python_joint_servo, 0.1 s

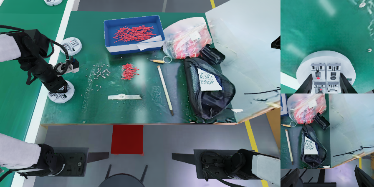R joints -12 78 99 -84 -5 -10, 281 -353 307, 47 -1 -88, 0 -100 1, 92. L joints 7 101 62 -54 0 52, 290 348 30, -3 1 -100, -71 -71 2, 43. Camera 46 11 553, 39 0 -92, 1 -100 0
right.servo_j([-0.210, 1.361, 1.732, -1.461, -0.085, -0.182])
right.gripper.move(0.092)
left.servo_j([0.120, 1.760, 1.090, -0.936, 0.002, 0.910])
left.gripper.move(0.043)

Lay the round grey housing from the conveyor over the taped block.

left.servo_j([0.080, 1.710, 1.181, -1.061, 0.001, 0.866])
left.gripper.move(0.000)
